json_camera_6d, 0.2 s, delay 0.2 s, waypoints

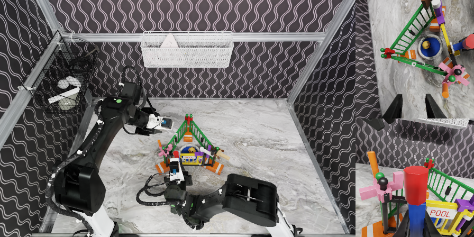R 3 174 848, -1 -75 66, 99 -10 -10, 16. L -69 34 823, 58 29 76, -22 95 -20, 33. Camera 891, -1 -63 -78
{"right": {"position": [0.003, 0.174, 0.848], "rotation": [-0.141, -0.651, -0.746, 0.990, -0.097, -0.103], "gripper": 0.016}, "left": {"position": [-0.069, 0.034, 0.823], "rotation": [0.786, 0.047, -0.616, -0.217, 0.955, -0.204], "gripper": 0.033}}

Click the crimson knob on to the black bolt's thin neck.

{"right": {"position": [0.001, 0.173, 0.849], "rotation": [-0.062, -0.663, -0.746, 0.998, -0.034, -0.052], "gripper": 0.001}, "left": {"position": [-0.070, 0.034, 0.824], "rotation": [0.789, 0.049, -0.612, -0.216, 0.955, -0.202], "gripper": 0.034}}
